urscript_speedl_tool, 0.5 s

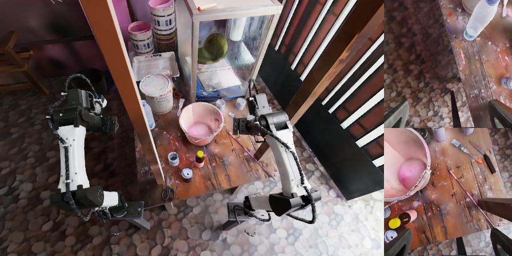R 244 670 449, -1 87 49, 100 2 -3, 94. L -359 669 456, 3 88 48, 100 -1 -4, 94. Camera 973, 1 83 56, 100 -2 0

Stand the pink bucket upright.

speedl(in_tool([0.001, 0.000, 0.000, 0.00, 0.00, 0.00]), a=5) # right
rq_move(1) # right
speedl(in_tool([0.000, 0.000, 0.000, 0.00, 0.00, 0.00]), a=5) # left
rq_move(1) # left
